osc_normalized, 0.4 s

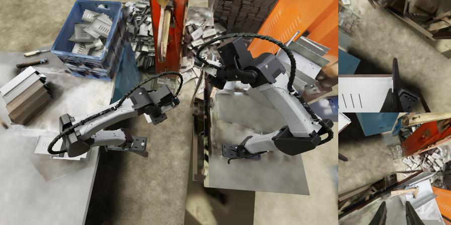R 261 -65 307, 45 35 -82, 88 -36 32, 29. L 123 132 144, 11 -19 -98, -85 -52 0, 2. Camera -117 74 854, 35 2 -94, 7 -100 0

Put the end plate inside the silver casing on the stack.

[-0.034, 0.232, -0.041, -0.053, 0.067, 0.211, 0.41, -0.104, -0.267, -0.001, 0.003, 0.008, -0.189, 1.00]
